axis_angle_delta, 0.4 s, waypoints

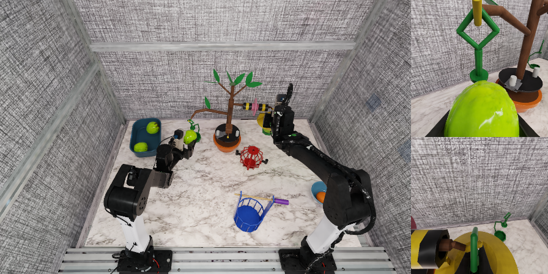R 529 -232 274, 95 -15 -29, -15 -99 2, 8. L 467 152 173, 88 -48 -5, -48 -88 -2, 61. Camera -123 70 887, 64 0 -77, 0 -100 -1

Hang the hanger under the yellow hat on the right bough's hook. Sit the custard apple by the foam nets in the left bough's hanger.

right gripper: 0.1
left position: 1.3 -0.5 -1.8; rotation: 0.20 0.96 0.19 2.7; gripper: 5.4
